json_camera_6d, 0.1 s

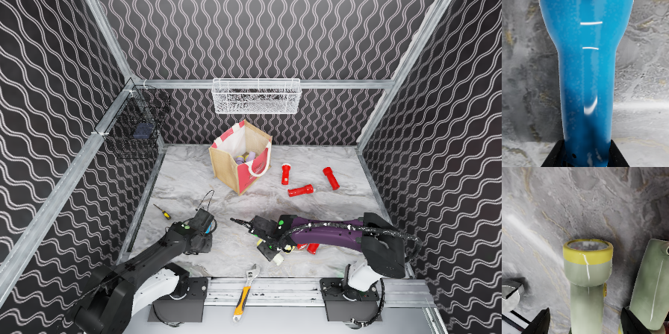R 75 315 813, -10 52 85, 72 -55 42, 61. L -197 320 848, 0 46 89, 100 1 0, 35. Camera 891, 0 -63 -78
{"right": {"position": [0.075, 0.315, 0.813], "rotation": [-0.690, -0.650, 0.318, 0.717, -0.554, 0.422], "gripper": 0.061}, "left": {"position": [-0.197, 0.320, 0.848], "rotation": [0.007, -0.890, 0.455, 1.000, 0.007, 0.000], "gripper": 0.035}}

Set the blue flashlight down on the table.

{"right": {"position": [0.072, 0.323, 0.829], "rotation": [-0.691, -0.659, 0.295, 0.712, -0.551, 0.435], "gripper": 0.061}, "left": {"position": [-0.197, 0.320, 0.848], "rotation": [0.007, -0.890, 0.455, 1.000, 0.007, 0.000], "gripper": 0.000}}
